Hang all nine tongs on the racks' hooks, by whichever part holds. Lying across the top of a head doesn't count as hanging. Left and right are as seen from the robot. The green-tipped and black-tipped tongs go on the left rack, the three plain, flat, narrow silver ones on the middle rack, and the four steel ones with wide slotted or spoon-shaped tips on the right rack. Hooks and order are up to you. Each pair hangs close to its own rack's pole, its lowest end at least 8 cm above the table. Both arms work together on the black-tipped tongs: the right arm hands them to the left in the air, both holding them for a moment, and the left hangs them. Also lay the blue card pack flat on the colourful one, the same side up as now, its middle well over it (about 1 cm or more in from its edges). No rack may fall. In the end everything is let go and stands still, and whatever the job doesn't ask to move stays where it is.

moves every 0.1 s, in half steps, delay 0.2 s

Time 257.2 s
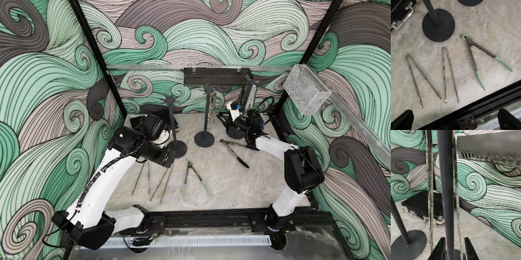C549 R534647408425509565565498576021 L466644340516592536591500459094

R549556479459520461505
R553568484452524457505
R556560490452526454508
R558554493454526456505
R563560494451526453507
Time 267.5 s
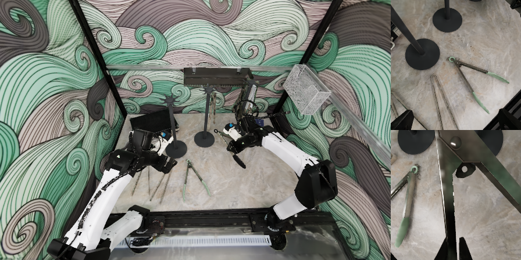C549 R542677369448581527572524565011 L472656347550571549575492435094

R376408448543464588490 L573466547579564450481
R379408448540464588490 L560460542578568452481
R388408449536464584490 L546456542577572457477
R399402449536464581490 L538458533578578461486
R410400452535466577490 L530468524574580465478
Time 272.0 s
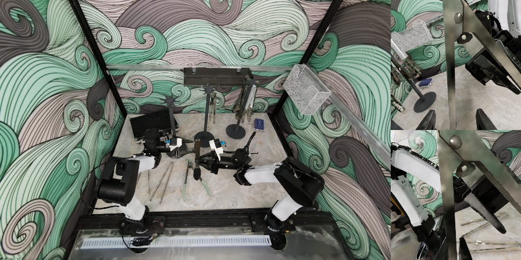C549 R499658344401489503498540591011 L499659362600500501501537407045

R501492499 L517504506501492501500
R501494499 L510504507501492501500
R501494499 L511504509501492501500
R501496499 L512502510503494500500
L515500508503494500500
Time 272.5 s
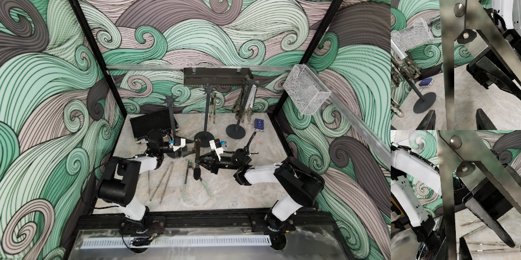C549 R499658343401489503498539592011 L502659362600501502502536407045

L509502510503494500500
L504504510503494500500
L500504511500494500460
L500504511500494500460
L500504511503494500478
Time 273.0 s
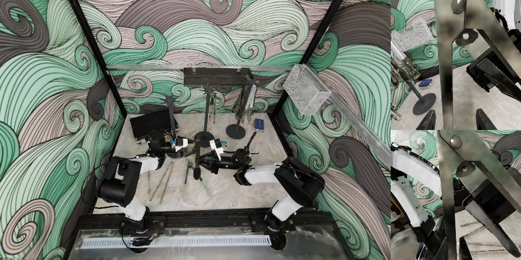C549 R500657343401489503498539592011 L504659362600501502502537407023

L498504510503496500495
L500504508500496500495
L500504508500496500495
L500504508
L500504508
L500504508
L498504507
L498504507
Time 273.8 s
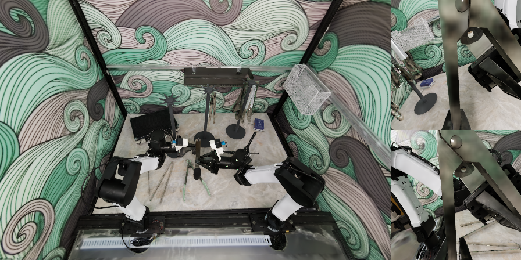C549 R500657343401488503498539592011 L504659362600501503503537407006

L498504507
L498504507
L498504507
L498504507
L500504506
L500504506
L500504506
L500504506
L500504506
L498504504
L498504504
L498504504
L498504504
L498504504
L500504503
L500504503
L500504503
L500504503
L500504503
L500504503
L498504504
L500504503
R500498500500498500534
R500498500500498500534
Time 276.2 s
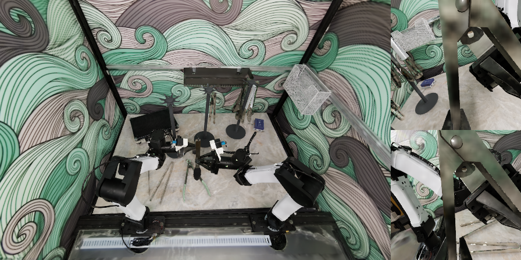C549 R500658343401489503498539592011 L504659363600500504503538408006

R499500499500498500525
R497506500 L499494490503506500495
R496510501 L499492484504508499495
R497512503494498497500 L501492486504508499495
R497512503494498497500 L501490486507508499495
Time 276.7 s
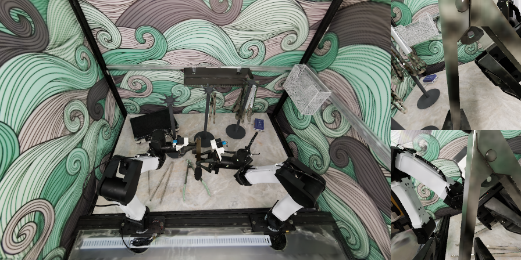C549 R500656343401486502497537593044 L504661365600502508507535407006

R496514501494498497500 L499490487507506499495
R517518501493498495500 L499490487507506499495
R540524502492498494500 L501490486507506499495
R568530500492498494500 L479486486504506499495
R586534497492498494500 L458482487504506499495
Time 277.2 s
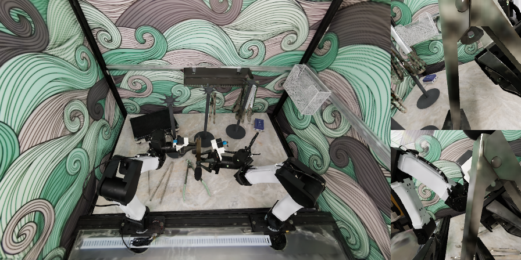C549 R502655343401485502497535594044 L504661365600502508507535407006

R588534498488502490500 L428458493501498499495
R581530499485508484500 L411434495501494499495
R572528504481514477500 L407402499499488499495
R567538511476520471500 L412386505496484498495
R564558523469526463500 L410380517493478498495
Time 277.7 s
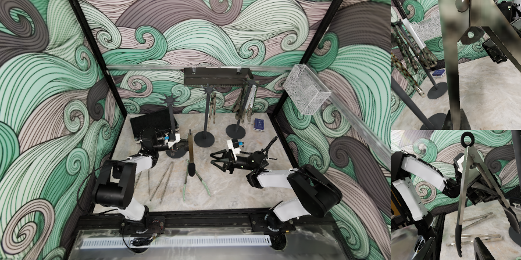C549 R520653344401487510505532595044 L490654369598501520518534408006

R564578528462530459500 L406386524493476498495
R567588531457534456500 L398406528493476501495
R569584534455538457500 L394418532494478503495
R579574536457542456500 L395426531496482504495
R586568535458544454500 L400430530497486506495
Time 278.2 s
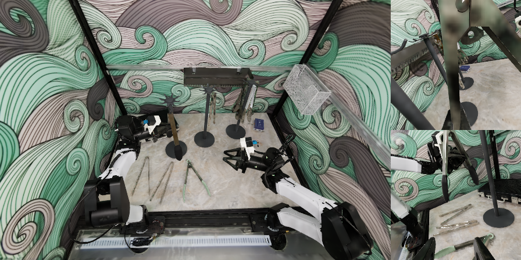C549 R534654348405503531530533590044 L467633380590502543540533415006

R602568531455546449500 L414446530495492507495
R612570525454548444500 L428458528494494505495
R628568515452550441500 L455474525494500505495
R636566503447548440500 L476484522494502503495
R643560493445546440500 L501494516
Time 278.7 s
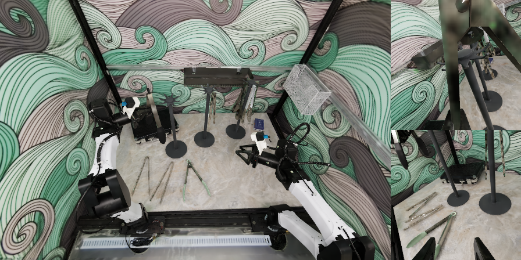C549 R555655357425532559566528569044 L447621391582507557552535422006

R645554484442542439500 L515502511
R637550475441538445500 L517496501504506502495
R629548469441534451500 L514490495507506502495
R606546465445526461500 L512486492508506500495
R586536464453520467500 L510484491508508500495
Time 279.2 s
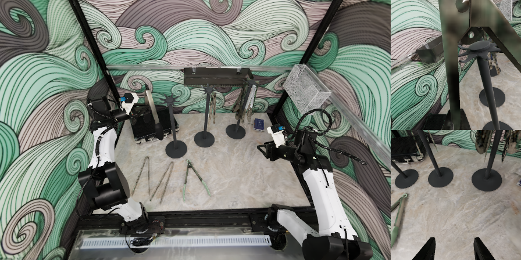C549 R584655361464565567591510539044 L446623395581510559553532422006

R564532466460514477500 L512486489508508500495
R549530471465512483500 L512488486506508500495
R531528474471508492500 L512488486506508500495
R514526479476504498500 L512488486506508500495
R504524480480502502500 L512488486506510500495
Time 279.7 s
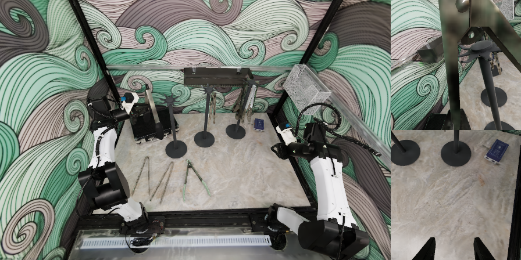C549 R598656358485579560596497529044 L446622396580510559554533422006

R499522484483502505500 L512488486506510500495
R498520486484502506500 L512488486506510500495
R498520486484502506500 L512488486506510500495
R496520487486502508500 L512486486506510500495
R496520487486502508500 L512486486506510497495
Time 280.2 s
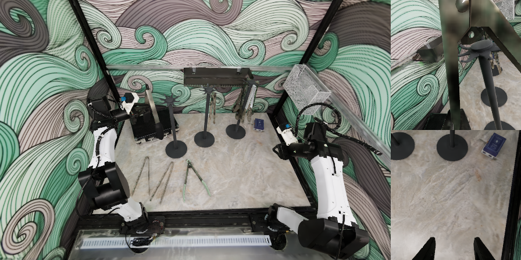C549 R599657357487580558596496528044 L446623396580510559554533422006

R496518487486502508500 L512486486506510497495
R496518487486502508500 L512486486507510499495
R496518487486502508500 L512488486504510499495
R496520487486502508500 L512490486504510499495
R496520487486502508500 L512490486504510499495
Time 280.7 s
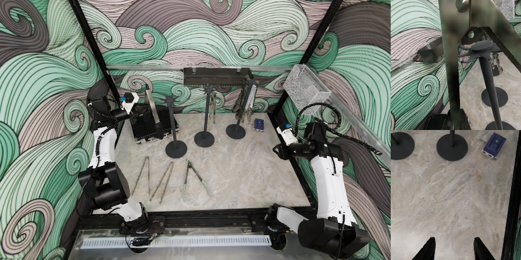C549 R599657357487580558596496528044 L446622396580509559554533423006

R498516489487502507500 L512490486504510499495
R496514490487502507500 L512490486504510499495
R498514491488502505500 L512488486504510499495
R498512491490502507500 L512490486504508499495
R498512491490502507500 L509490489504506499495
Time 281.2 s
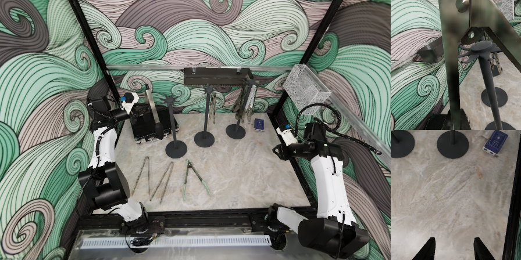C549 R599658356486581556596497528044 L446622395581509558553533422006

R496512493490502507500 L507492490504504499495
R496512493490502507500 L507492490
R496512493490502507500 L507494490
R496512493490500507500 L507492490
R496512493490500507500 L506492489
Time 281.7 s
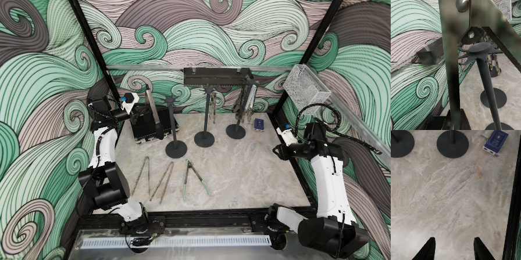C549 R599658356486581556596497528044 L446622395581508558552534422006

R496512493490502507500 L506492489
R496510493491500505500 L505492490
R496510493491500505500 L506492489
R496510493491500505500 L510498491
R496510493491500505500 L517504492503506500495
R496510493491500505500 L521510494503506500495
R495510494491500505500 L523510495
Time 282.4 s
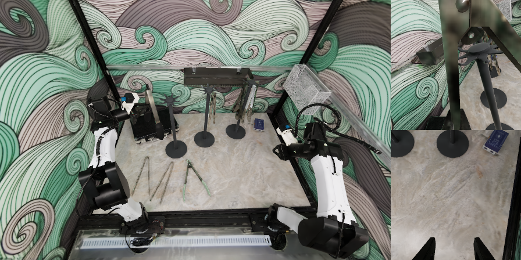C549 R599658356486582556596497528044 L447623395582508557552533421006

R496506496496500504500 L521512497
R497502497 L520510498
L521504502
R496500498 L521498505
R496500498 L524492511
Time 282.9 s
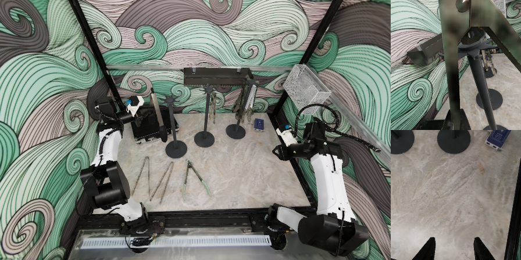C549 R599659356485583553596499527044 L452627395584508554549533419006

R496500498 L525492515
R496500498 L523504519
R496500498 L519514523
R496500498 L509530522
R496500498 L502538520
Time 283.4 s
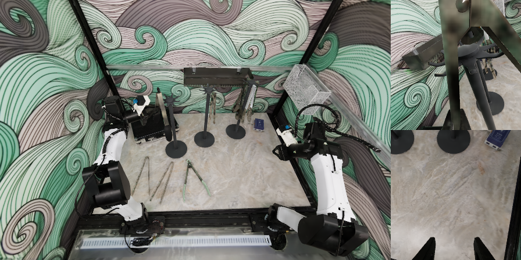C549 R599659356485583553596499527044 L458626397584508553548535420006

R496500498 L498536515
L498528513
L498518510
L500516508
L500518508
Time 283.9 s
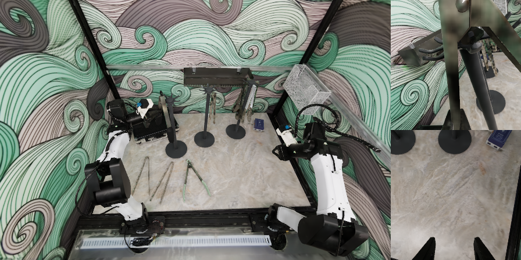C549 R599659356485583553596500528044 L459633399584508554549534420006

L501522510
L500522511
L500518508
L498516507
L500516506
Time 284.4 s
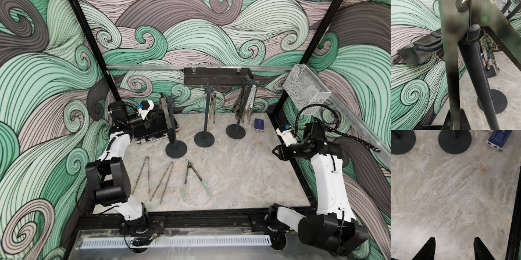C549 R599659356485583553596500528044 L459634399583507555549536421006

L500516506
L500516506
L500516506
L500516506
L500516506
L500516506
L501514504
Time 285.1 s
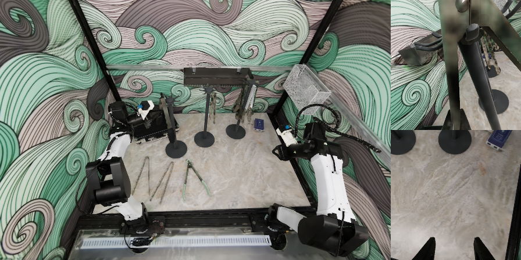C549 R599659355485583553596500528044 L459634400583507555549537421006

L501514504
L501514501
L501514501
L501514501494502500495
L501514501494502500495
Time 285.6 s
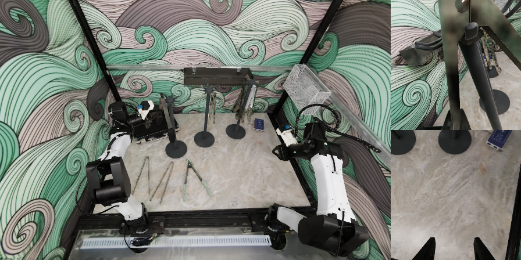C549 R599659355485583553596500528044 L459634400583506555549537421006

L501514501494500500495
L500514503494500500495
L500514503494500500495
L500514503494500500495
L500514503494500500495
L500514503494500500495
L500514503494500500495
L500514503494500500495
L500510503494500500531
L500506503494500500531
L499502501496500501522
L497482497
L478472482508500503500
L460468469510500502500
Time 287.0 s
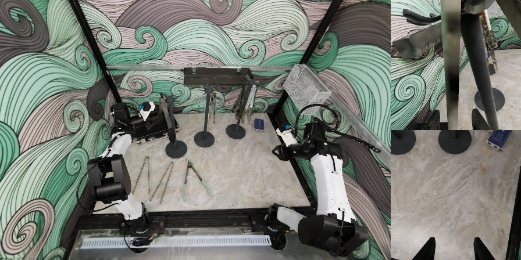C549 R599659355485583553596500528044 L459639401583510554549530419036

L445464455513500502500
L437460441513500502500
L463448430507496502500
L490436425501490501500
L525422420489478502486
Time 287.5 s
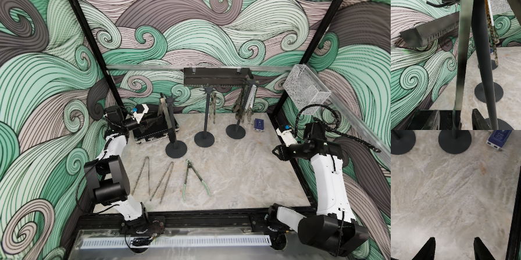C549 R599659355485583553596500528044 L449641397580511558554528420036

L542418421476464500486
L561416422462452503480
L568420424449444503487
L565426438443440506484
L556432449443438509490
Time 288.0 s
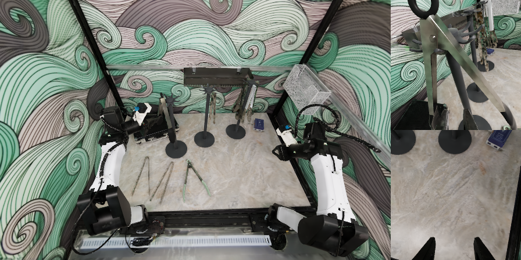C549 R599659355485583553596500528044 L462628382571524566564517425010

L545460475446436509500
L538480497447432510500
L524502524454434509500
L516502532463438507500
L493494525477448505500
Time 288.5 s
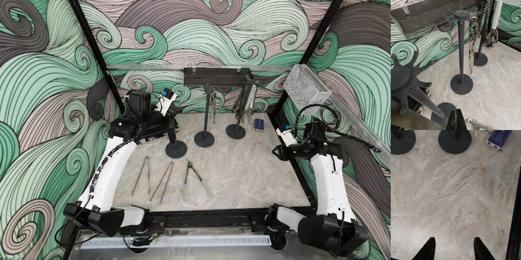C549 R599659355485583553596500528044 L483618377550552569580502440000

L482476516490456501500
L474466505500470497500
L476460498507480496500
L480458496510486493500
L485456498512490492500
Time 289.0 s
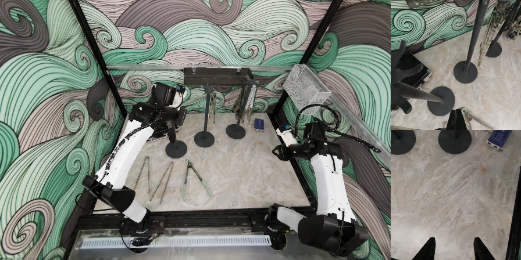C549 R599659355485583553596500528044 L485623381532566568590500457000

L490454498513494491500
L490454498514494492500
L492454500514496492500
L492452500514496492500
L492454500514496492500
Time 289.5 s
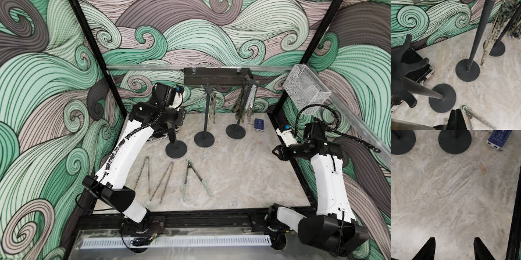C549 R599659355485583553596500528044 L484623381530566568591501459000

L492452500514496492500
L492452500514496492500
L492452500513496491500
L492452500513496491500
L492452500514496492500
L492454500514496492500
L492454500514496492500
L492454500514496492500
L492454500514496492500
L492454500513496491500
L492454500513496491500
L494458500512496492500
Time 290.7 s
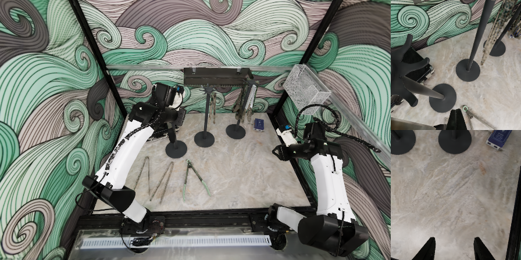C549 R599659355485583553596500528044 L484623381530566569591500459000

L496466498510498493500
L496468498510498493500
L493472498509498495500
L493472498509498495500
L495464507510496493500
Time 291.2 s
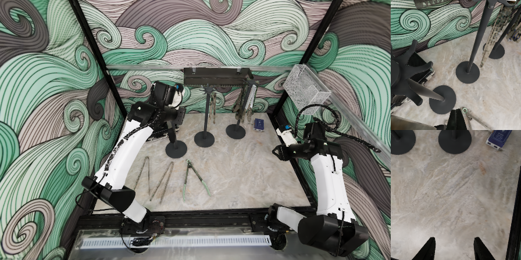C549 R599659355485583553596500528044 L484621381531565570592500460000

L497456514510494493500
L500452524510494493500
L502464531506494497500
L496486531
L487498528
L471500513500500500500
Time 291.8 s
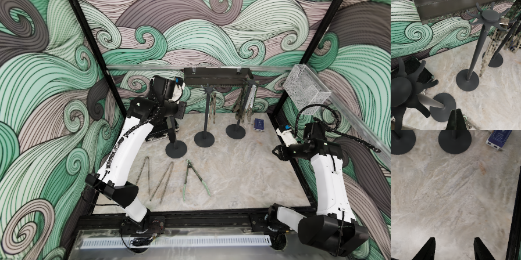C549 R599659355485583553596500528044 L486614385531560573592500461000

L460494501
L458490493501506499500
L460486483503510497500
L457480483506512497500
L454482482506512497500
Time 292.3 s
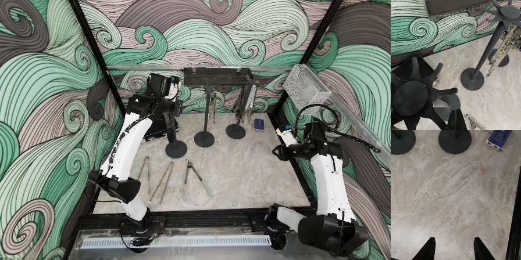C549 R599659355485583553596500528044 L480617388530563572593499463000

L456480491507512499500
L459482497507512499500
L463482504507512499500
L467480509507514499500
L477482510507516499500
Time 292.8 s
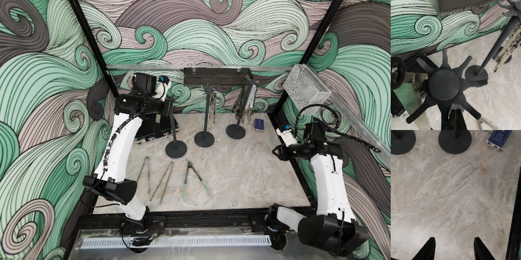C549 R599659355485583553596500528044 L469617389531563571592498461000

L485484516506516497500
L492492518504514499500
L496494517501512499500
L493494495501510499500
L487492474501508499500
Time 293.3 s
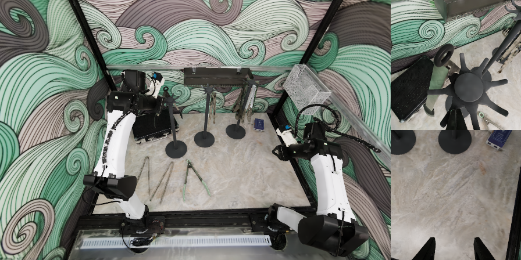C549 R599659355485583553596500528044 L465615392535562571590499457000

L481496452501508499500
L479498435501506499500
L479518421496506501500
L484536417493506504500
L482574413483506508514
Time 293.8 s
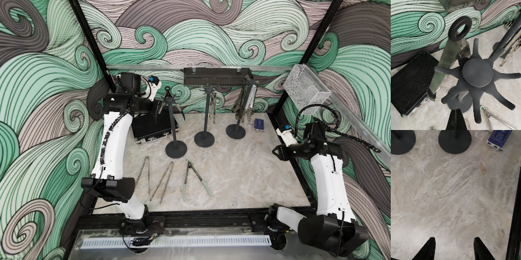C549 R599659355484583553596500528044 L460619386534564568590498457000

L482602413476504509506
L484622417471502513506
L485628422470500514500
L490632436470498517510
L494636446471496519508
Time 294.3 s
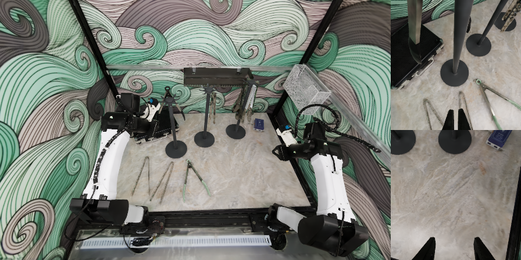C549 R599659355484583553596500528044 L457641369530579553590495457008

L501638453474496519510
L498636459475492520506
L496630457475490520508
L496626457475490520506
L496622463478490517500
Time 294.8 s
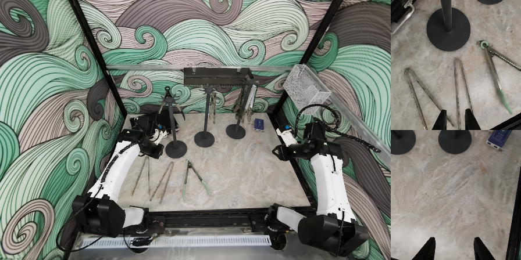C549 R599659355484583553596500528044 L457672356518594530591496458023

L496620469478490515500
L496606487485490511500
L500590500491492508500
L502562514498494504500
L505544517
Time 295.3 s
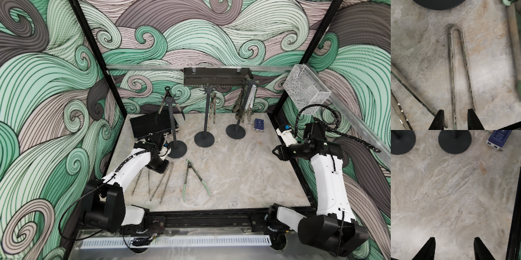C549 R599659355484583553596500528044 L457696349507599513592498461026

L502524514
L500512506
L499506499
L497506494
L498508491
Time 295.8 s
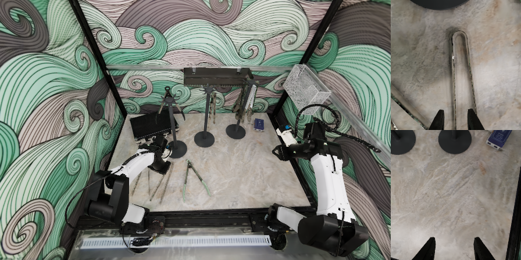C549 R599659355484583553596500528044 L458701352507599515592499462026

L498508491
L498508491
L496508490
L496508490
L498508489
L496508490
L496508490
L496508490
L496508490
L498508489
L496508490
L498504491
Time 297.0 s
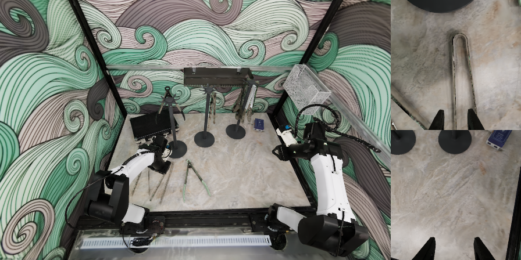C549 R599659355484583553596500528044 L458701352507599515593500462026

L497502494
L499502496
L499502496
L499502496
L499502496
L499502496
L499502496
L499502496
L495506494
L492512491
L492512494
L494512500
